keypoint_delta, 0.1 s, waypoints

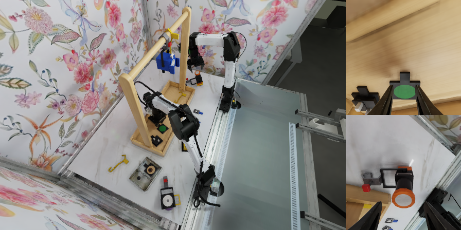R 173 732 905, 26 97 6, 96 -26 9, 69. L -99 840 503, 1 100 -2, 70 1 72, 38. Camera 883, -1 83 56, 100 1 0

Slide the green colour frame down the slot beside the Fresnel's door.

R500500500496501500504499501 L495507506492501501499501507
